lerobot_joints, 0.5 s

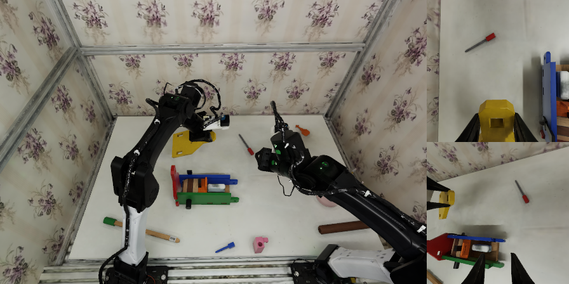R joints 37 71 68 -39 12 38, 300 -112 259, 71 28 -64, 6 -94 -35, 28. L joints -23 121 127 -71 20 66, 430 61 222, 24 -47 -85, -96 0 -27, 38. Camera -149 59 875, 64 -2 -77, -2 -100 0
{"right_j1.pos": 37.1, "right_j2.pos": 70.8, "right_j3.pos": 67.7, "right_j4.pos": -38.9, "right_j5.pos": 12.2, "right_j6.pos": 37.9, "right_grip.pos": 30, "left_j1.pos": -22.7, "left_j2.pos": 120.9, "left_j3.pos": 127.1, "left_j4.pos": -70.5, "left_j5.pos": 19.7, "left_j6.pos": 66.3, "left_grip.pos": 40}

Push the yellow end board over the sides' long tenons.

{"right_j1.pos": 37.3, "right_j2.pos": 71.6, "right_j3.pos": 66.8, "right_j4.pos": -35.8, "right_j5.pos": 13.9, "right_j6.pos": 39.4, "right_grip.pos": 30, "left_j1.pos": -27.0, "left_j2.pos": 116.6, "left_j3.pos": 120.3, "left_j4.pos": -54.9, "left_j5.pos": 31.5, "left_j6.pos": 46.0, "left_grip.pos": 26}
